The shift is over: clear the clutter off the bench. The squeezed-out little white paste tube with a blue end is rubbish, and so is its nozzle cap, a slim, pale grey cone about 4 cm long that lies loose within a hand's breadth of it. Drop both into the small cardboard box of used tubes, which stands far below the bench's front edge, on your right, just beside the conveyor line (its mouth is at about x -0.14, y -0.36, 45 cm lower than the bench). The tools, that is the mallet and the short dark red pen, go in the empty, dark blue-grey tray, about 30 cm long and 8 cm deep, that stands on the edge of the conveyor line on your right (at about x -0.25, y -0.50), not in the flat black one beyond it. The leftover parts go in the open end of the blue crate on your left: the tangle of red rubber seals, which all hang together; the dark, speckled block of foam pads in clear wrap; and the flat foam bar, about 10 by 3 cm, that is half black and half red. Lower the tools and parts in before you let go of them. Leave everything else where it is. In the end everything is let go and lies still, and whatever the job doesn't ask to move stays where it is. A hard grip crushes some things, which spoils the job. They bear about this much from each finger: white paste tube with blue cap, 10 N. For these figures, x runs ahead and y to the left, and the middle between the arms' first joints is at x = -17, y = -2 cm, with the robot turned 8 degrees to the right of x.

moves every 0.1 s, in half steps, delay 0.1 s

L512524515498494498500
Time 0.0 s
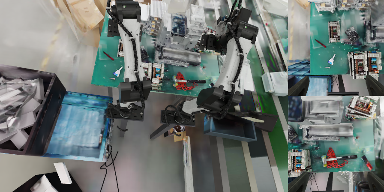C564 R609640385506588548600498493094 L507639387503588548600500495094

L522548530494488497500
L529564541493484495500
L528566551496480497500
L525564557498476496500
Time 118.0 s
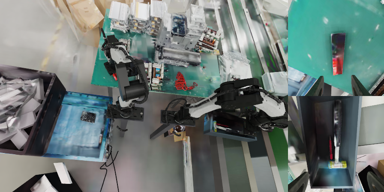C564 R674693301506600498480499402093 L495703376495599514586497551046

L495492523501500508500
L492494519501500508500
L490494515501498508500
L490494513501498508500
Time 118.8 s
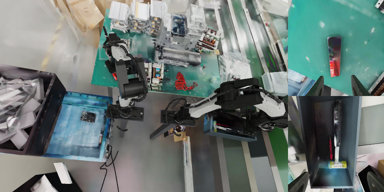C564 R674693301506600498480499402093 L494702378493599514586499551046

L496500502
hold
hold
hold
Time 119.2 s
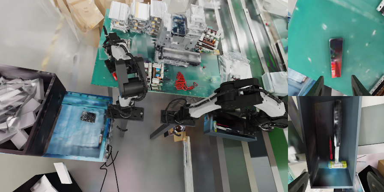C564 R674693301506600498480499402093 L494702378492599514586500551046

hold
L495528509
L490558513502504500500
L489562511
L494568501
L496562500
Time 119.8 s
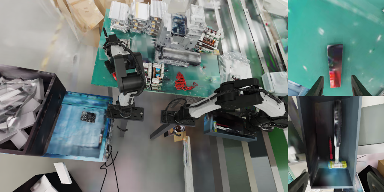C564 R674693301506600498480499402093 L493709381492599513586500551046

L496548499
L497532494
L497516494
L499512490
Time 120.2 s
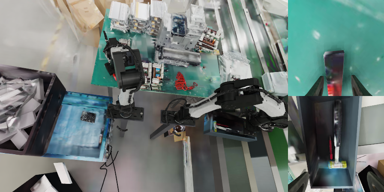C564 R674693301506600498480499402093 L493714382492598515586500551046

L500514486498504498495
L500514484496504499495
L500512486496502499492
L501508490498502498492
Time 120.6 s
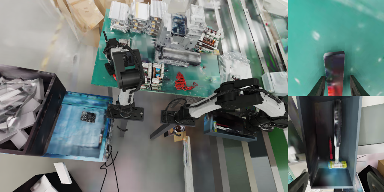C564 R674693301505600498480499402093 L493715381491599515587500550039

L503506494500502498492
L503506494498500496492
L505506491498500496492
L505506491498500496492
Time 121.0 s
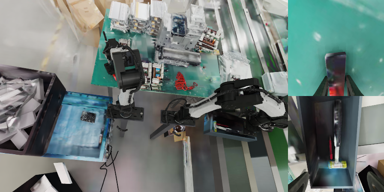C564 R674693301505600498480499402093 L492715382491598516587500549027

L505506491498500496492
L507506491498500496492
L507506491496500497492
L507506493496500497492
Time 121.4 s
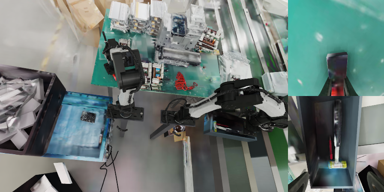C564 R674693301505600498480499402093 L492715381491598516587500550019

L507506493498500496495
L507506493496500497495
L509480493496500497506
L509454491
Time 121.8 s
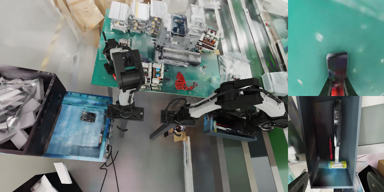C564 R674693301505600498480499402093 L492715381491598516587500550019

L507428493
L506404497
L501412510
L501436512506500501500
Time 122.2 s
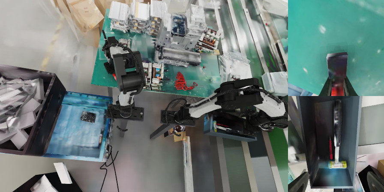C564 R674693301505600498480499402093 L492707380492599513587501550019

L505460505
L503468506
L499468512508500501500
L498466516508500501500
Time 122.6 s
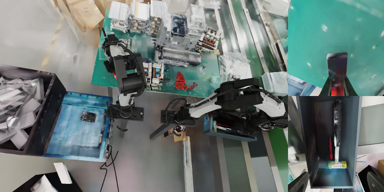C564 R674693301505600498480499402093 L493706378492599510587501550019

L498468518510500501500
L500476514508500501500
L501490506
hold
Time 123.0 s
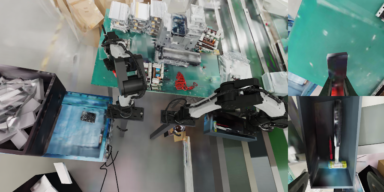C564 R674693301505600498480499402093 L492702380491599515587500550019

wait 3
L487502475500490500500
L473502447500482498500
L464504422498474498500
L477512426494480499500
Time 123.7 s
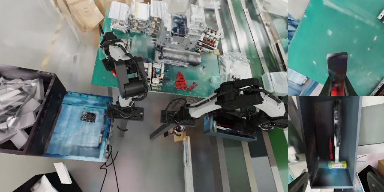C564 R674693301505600498480499402093 L488700376490598517582499557019

L482518424492484497500
L480522418491484495500
L470520405492478497500
L483518426492486497500
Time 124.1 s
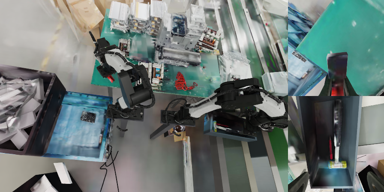C564 R674693301505600498480499402093 L482700365488598515574498567019

L487518429493488495500
L484520421493486495500
L474522406493480495500
L487520429493490495500
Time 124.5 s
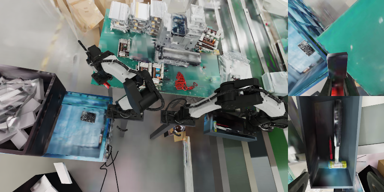C564 R674693301505600498480499402093 L477700354487598513564499577019

L492520433493492495500
L491522429493492493500
L481520412495484495500
L492520434495490495500
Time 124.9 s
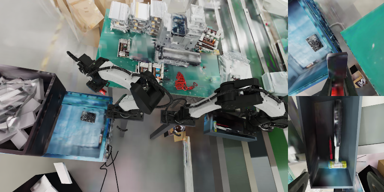C564 R674693301505600498480499402093 L471701343485598510554499584019

L494522438495494495500
L492524436497492492500
L484524417497484492500
L493524440497492492500
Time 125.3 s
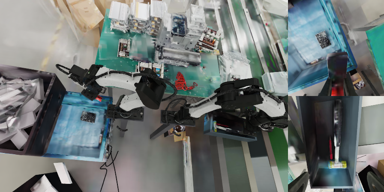C564 R674693301505600498480499402093 L467701332484598508544500590019

L491532447497494492500
L487538443499492494500
L477542428500484496500
L480536450500490498500
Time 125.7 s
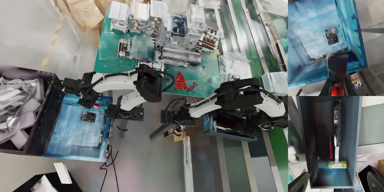C564 R674693301505600498480499402093 L464703321486599505534500594019

L478548456500494500500
L476558455502492500500
L473570441502484500500
L479556458502490500500
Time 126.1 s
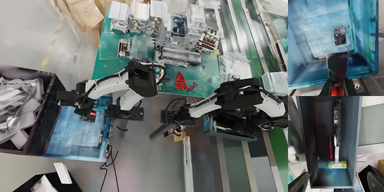C564 R674693301505600498480499402093 L461709312487599504524499597019

L478562468500494504500
L478572470501494506500
L481592464502490502500
L489574473500492502500
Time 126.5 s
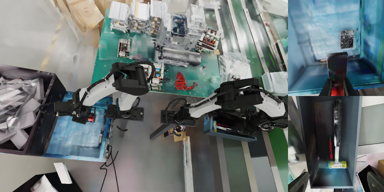C564 R674693301505600498480499402093 L458718306487599504518499598019

L486574482501494506500
L484580486499496508500
L490598485500494504500
L497578488500494502500
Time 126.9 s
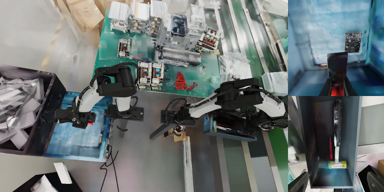C564 R674693301505600498480499402093 L456729304487599503514499599019

L493574493499496506500
L491578495499494508500
L502598498500494504500
L508578501500494502500
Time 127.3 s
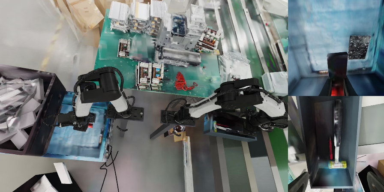C564 R674693301505600498480499402093 L455741303487599503513499599019

L502574500499494506500
L498576498499492508500
L504590501501492506500
L508574503500494504500
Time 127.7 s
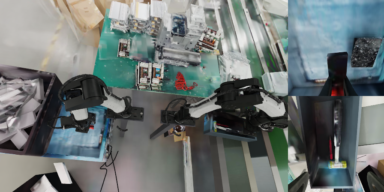C564 R674693301505600498480499402093 L454751303486599503512499599019

L500558500499494506500
L494548499499494508500
L498548500499494506500
L500546502500494504500
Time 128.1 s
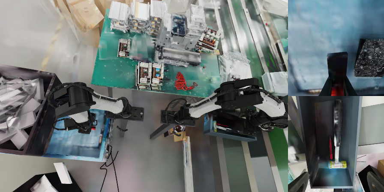C564 R674693301505600498480499402093 L455761303486599503510499599019

L502538502
L502532500
L504528501
L508528503
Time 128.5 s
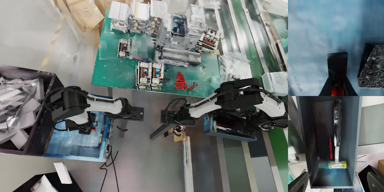C564 R674693301505600498480499402094 L454765303484599502509499600019

L511528505
L515530506
L515524506
L515518506
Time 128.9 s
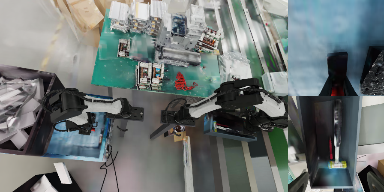C564 R674693301505600498480499402094 L453768303484599502509499600019

L515512504
L515512504
L517512506
L517512506502496498519
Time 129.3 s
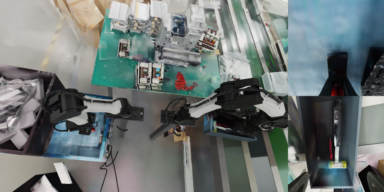C564 R674693301505600498480499402094 L453768302483598502509500600019

L517510506502498498519
L515506504500498498512
L513502504
L510502503
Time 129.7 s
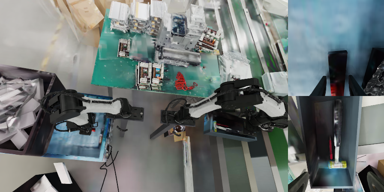C564 R674693301505600498480499402094 L453769303482598502507499600037

L510502503
L508502501
hold
hold
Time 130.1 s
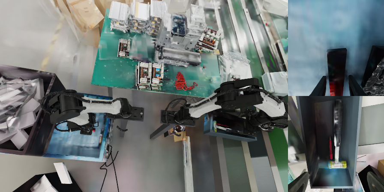C564 R674693301505600498480499402094 L454769303483599502507499600037

hold
L502452504500504498500
L505406505500508498500
L501362508498512500500
L493344509498514500500
